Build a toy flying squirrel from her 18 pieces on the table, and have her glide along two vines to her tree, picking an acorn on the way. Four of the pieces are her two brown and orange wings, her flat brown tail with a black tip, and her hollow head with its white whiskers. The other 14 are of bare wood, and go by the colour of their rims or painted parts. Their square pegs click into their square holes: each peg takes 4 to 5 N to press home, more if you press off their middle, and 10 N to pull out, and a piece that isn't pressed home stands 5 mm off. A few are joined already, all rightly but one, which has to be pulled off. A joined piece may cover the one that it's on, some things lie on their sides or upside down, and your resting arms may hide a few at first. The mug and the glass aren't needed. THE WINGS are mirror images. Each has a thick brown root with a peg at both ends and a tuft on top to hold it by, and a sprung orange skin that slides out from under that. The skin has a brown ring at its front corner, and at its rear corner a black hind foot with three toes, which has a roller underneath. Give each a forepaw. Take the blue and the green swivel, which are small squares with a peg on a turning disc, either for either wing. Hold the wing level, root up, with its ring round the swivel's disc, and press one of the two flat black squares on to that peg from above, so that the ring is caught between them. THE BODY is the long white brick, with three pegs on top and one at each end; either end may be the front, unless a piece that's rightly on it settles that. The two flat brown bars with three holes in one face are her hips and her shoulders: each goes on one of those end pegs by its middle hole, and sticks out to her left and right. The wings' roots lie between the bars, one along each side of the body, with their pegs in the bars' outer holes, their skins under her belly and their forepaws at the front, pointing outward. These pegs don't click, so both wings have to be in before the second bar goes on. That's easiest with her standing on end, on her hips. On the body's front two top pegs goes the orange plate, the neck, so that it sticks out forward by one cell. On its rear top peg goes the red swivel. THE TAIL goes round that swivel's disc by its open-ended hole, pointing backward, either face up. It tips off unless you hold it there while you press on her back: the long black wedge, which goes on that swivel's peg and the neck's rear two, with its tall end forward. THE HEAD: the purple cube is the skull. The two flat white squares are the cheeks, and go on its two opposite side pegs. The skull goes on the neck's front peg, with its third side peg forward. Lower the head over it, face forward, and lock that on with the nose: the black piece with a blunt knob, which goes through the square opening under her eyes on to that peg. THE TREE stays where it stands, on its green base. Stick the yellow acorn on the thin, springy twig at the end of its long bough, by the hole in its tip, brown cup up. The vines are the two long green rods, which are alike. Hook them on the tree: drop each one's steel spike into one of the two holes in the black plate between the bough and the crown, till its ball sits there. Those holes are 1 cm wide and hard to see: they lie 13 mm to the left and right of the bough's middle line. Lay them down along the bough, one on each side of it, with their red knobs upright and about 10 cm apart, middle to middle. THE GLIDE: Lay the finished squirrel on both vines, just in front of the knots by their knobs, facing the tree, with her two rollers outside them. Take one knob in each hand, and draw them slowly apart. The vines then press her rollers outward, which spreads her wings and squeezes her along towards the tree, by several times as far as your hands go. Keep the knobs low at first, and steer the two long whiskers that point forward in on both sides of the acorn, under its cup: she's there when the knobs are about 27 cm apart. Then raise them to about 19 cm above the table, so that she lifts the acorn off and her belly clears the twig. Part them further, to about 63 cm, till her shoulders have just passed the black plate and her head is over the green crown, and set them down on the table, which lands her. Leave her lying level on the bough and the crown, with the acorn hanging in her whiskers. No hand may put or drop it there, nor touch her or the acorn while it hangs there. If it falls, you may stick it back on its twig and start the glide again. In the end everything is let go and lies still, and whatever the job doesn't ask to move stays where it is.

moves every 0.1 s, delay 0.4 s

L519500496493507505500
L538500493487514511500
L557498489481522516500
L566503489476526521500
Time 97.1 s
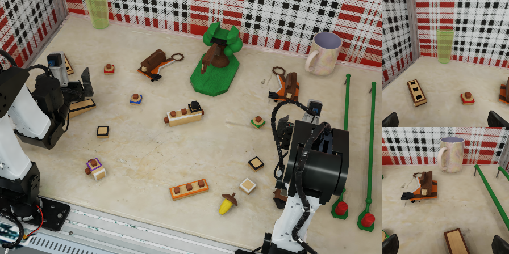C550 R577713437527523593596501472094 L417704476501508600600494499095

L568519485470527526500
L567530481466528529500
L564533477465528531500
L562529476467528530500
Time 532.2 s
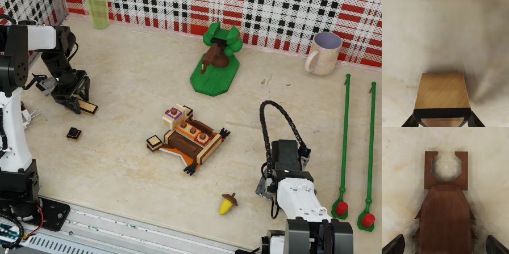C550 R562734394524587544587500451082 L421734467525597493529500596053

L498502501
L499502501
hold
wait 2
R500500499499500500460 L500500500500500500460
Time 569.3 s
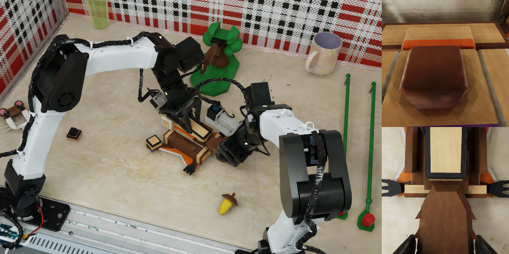C550 R523721418460586531560500580060 L504718433540587471560499580031

L501504499
L501504499
L501504499
R500500500500500500520 L501502500
R500500500500500500520 L500500500500500500490
R502494498500500500518
R505490497
R505487495
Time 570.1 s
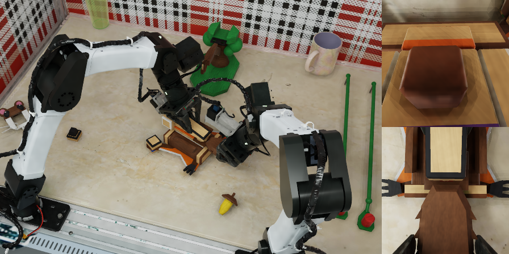C550 R523721418460586531560500580060 L504718433540587471560499580031

R504486497
R504485498
R504486497
R504486497
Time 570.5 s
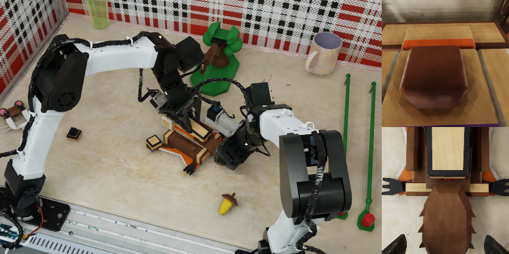C550 R523721418460587530560501580079 L504718433540587471560499580031

R504484497
R503484497
R502486497
R501490497
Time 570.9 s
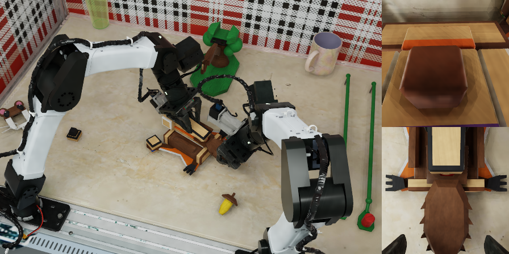C550 R525719417461587530561500579079 L504718433540587471560499580031

R500492498
R500493498
R499492499
R499492499
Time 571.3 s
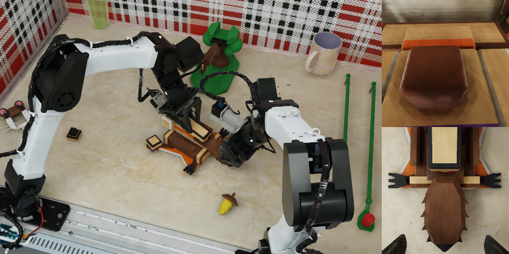C550 R526716416461587530561500579079 L504718433540587471560499580031

R499492500
R499492500
R499492500
R499492500
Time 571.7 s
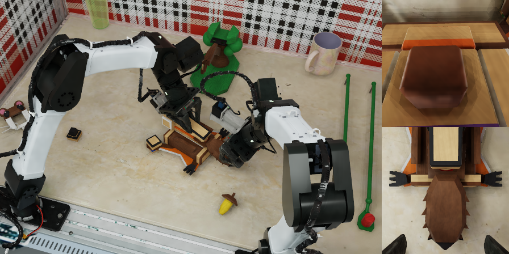C550 R526716416461587530561500579079 L504718433540587471560499580031

R499492500
R499493500
R498495500
R498498500
hold
L479535498499499514490
L458570495498499528490
L450581494496499534490
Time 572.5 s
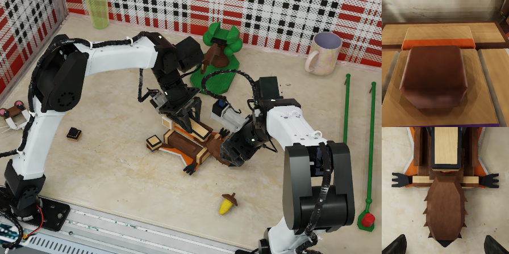C550 R526715416460587531560499580079 L504718433540587471560499580031

L443590494495500539490
L445585495496500538490
L445580493498500537490
L443580492499500536490
L441580490500500536490
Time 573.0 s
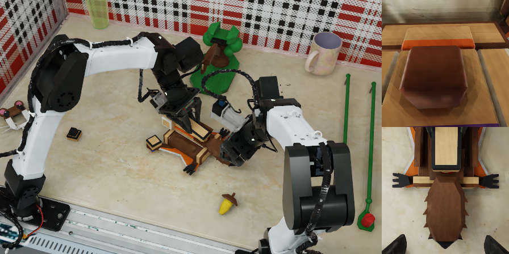C550 R526714416460586531560499580079 L504718433540587471560499580031

L439581489500500534490
L438581489498499534490
L438582490496499534490
L439582491493499535490
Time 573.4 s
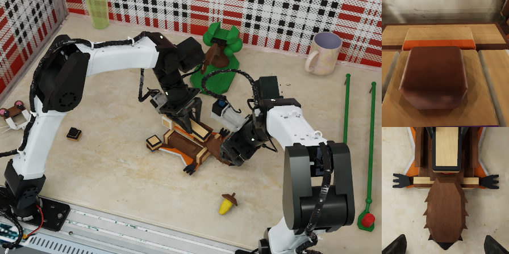C550 R526714416460586531560500580079 L504718433539587471560500580031

L441582493492499536490
L443582494491499536490
L442581493493499537490
L442580492495499537490
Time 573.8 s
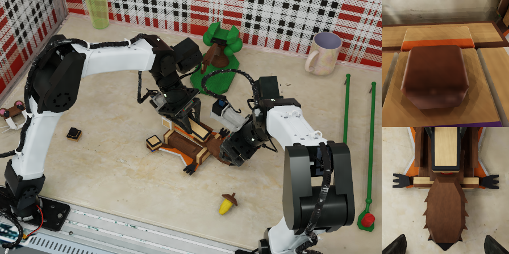C550 R526714416460586531560500580079 L504718433541587474560495580031

L462555495496499524490
L482529499497499512490
L493511500498500504490
L502500500497500499490
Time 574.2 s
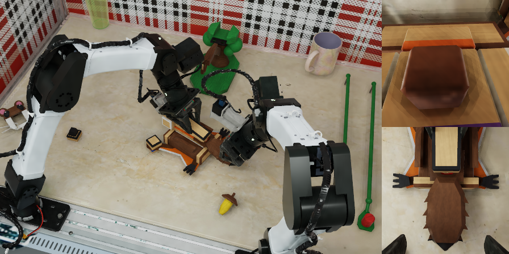C550 R526714416460586531560500580079 L504718433540587473560498580031

L501502500
L500504500
L500504500
L500504500
L500504500
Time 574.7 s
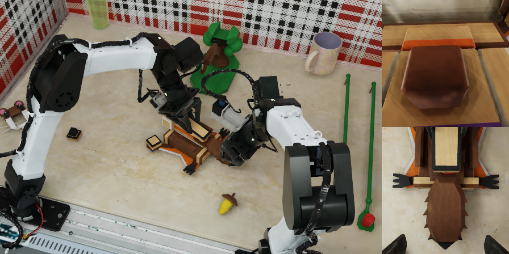C550 R526714416460586531560500580079 L504718433541587472560498580031

L500504500
L500504500
L500504500
L499504500
L500504500
L500504500
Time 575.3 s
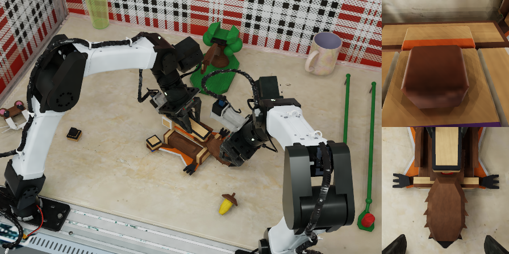C550 R526714416460586531560500580079 L504718433541587471560498580031

R509487499500506500500 L500504500500500500514
R517475499500512500500 L500504500500500500514
R536468498499527499500 L498499501500500500513
R553467497499539498500 L497493501
R562473494497546497500 L494478502
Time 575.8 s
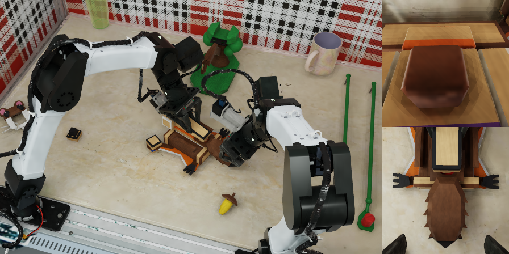C550 R526714416460586530560500580079 L504718433540587471560499580031

R563478492495548497500 L490465505
R543487494495534497500 L494463503510504510500
R525493495497521498500 L497467499519508521500
R512498496498511498500 L498480494527511531500
